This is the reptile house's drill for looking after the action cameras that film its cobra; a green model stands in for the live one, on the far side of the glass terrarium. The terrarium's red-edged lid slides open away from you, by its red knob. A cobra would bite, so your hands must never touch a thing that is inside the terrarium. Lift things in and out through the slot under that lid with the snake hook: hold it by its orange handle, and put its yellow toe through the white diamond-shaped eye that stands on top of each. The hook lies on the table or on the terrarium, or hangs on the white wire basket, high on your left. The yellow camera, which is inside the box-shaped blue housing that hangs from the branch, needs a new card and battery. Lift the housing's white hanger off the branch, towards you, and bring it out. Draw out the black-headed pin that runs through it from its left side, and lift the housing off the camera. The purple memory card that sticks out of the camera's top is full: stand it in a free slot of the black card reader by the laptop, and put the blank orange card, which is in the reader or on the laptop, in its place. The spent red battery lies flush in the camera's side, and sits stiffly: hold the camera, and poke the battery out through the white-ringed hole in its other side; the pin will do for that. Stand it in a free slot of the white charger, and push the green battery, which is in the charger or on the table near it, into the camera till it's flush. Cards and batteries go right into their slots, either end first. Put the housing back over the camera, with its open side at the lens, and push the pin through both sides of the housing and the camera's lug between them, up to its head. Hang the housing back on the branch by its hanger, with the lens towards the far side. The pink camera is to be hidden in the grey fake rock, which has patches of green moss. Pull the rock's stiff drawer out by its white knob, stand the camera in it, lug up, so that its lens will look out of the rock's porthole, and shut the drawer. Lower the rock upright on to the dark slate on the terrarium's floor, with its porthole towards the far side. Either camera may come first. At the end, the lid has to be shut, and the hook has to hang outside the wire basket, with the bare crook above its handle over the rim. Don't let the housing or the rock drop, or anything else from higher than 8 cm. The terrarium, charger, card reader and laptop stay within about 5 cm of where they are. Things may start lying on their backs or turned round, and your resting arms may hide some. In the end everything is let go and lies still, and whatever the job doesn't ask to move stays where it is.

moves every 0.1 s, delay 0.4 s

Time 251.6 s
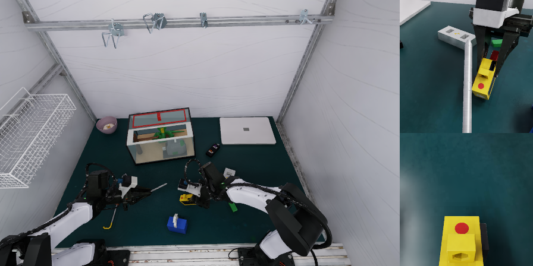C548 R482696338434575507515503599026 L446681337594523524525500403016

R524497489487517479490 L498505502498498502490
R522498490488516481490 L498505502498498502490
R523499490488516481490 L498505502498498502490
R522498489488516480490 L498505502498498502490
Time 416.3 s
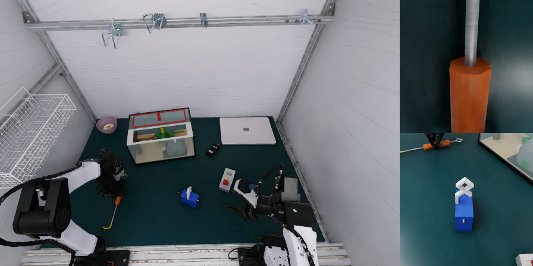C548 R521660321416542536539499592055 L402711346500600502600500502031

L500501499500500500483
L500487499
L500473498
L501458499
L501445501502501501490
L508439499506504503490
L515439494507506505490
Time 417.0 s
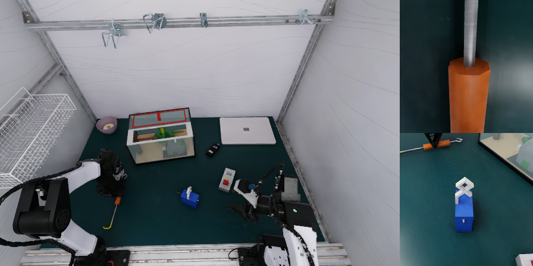C548 R521660321416542536539499592055 L402711346500600501600500502018

L526443489510510507490
L531445489513511508490
L533450490516511509490
L531452493519510509490
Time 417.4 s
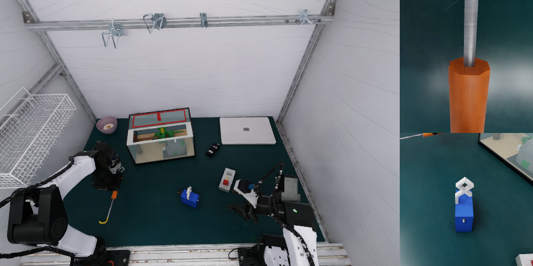C548 R521660321416542536539499592055 L402699348499600505600501501018

L531455496521508508490
L531455498523507506490
L531455500525506505490
L532454501526506503490
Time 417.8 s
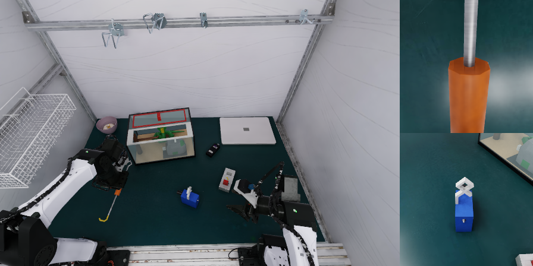C548 R521660321416542536539499592055 L412684345494598517599508485018

L532454502527505501490
L533454504528505499490
L535454505530504497490
L538452506531504494490
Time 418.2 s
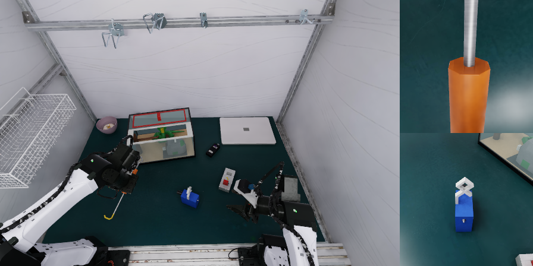C548 R521660321416542536539499592055 L424673343491593536594520472018

L540451507532504491490
L542449508532504488490
L542450507531503485490
L542451506529503483490
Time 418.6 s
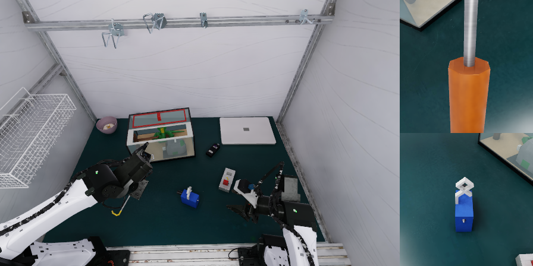C548 R521660321416542536539499592055 L438664340495581558588532464018

L530459506523500485490
L531463505522500484490
L534466503522502484490
L530470502519502485490
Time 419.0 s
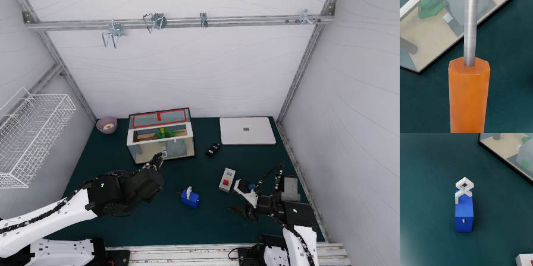C548 R521660321416542536539499592055 L452655340506565576585536463018

L534468501518503483490
L538465501519503481490
L534469500516502483490
L538471499516503481490
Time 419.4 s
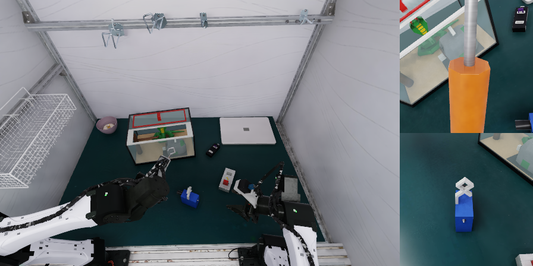C548 R521660321416542536539499592055 L462649340516549586587534465018

L540469499516503478490
L534471498514502479490
L534470497512503478490
L533469497511503476490
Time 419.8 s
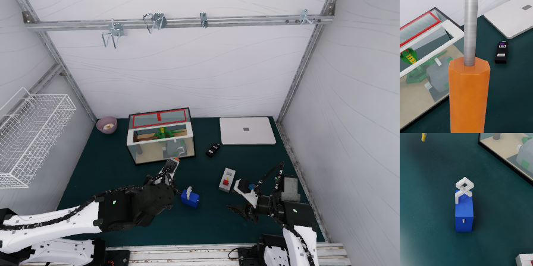C548 R521660321416542536539499592055 L472645339525535590588530464018

L537473495510503474490
L541478494510504473490
L537489494508504475490
L530496494507503476490
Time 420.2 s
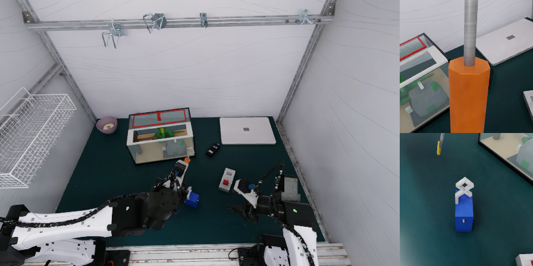C548 R521660321416542536539499592055 L483642339532521592590522463018

L517490495505502480490
L509491496504502483490
L504491497503501485490
L502498497502501488490
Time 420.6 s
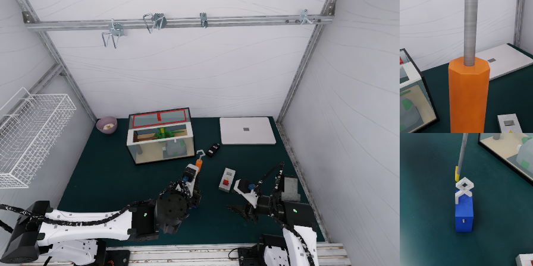C548 R521660321416542536539499592055 L494644338538510592591512461018

L503498497501501491490
L503498497501501492490
L503496497501501492490
L503498497501501492490
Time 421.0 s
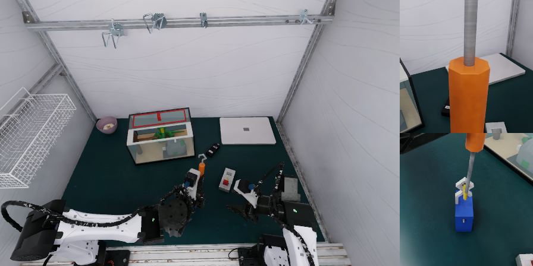C548 R521660321416542536539499592055 L497648338540504592591505460018

L503499497501501493490
L503498497501501493490
L502497496501501493490
L502496496501501493490
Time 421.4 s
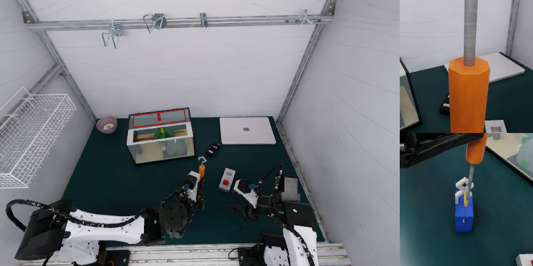C548 R521660321416542536539499592055 L497651338540503592591504460018

L502494496501501493490
L503491497501501493490
L503490497501501493490
L503489496501501493490
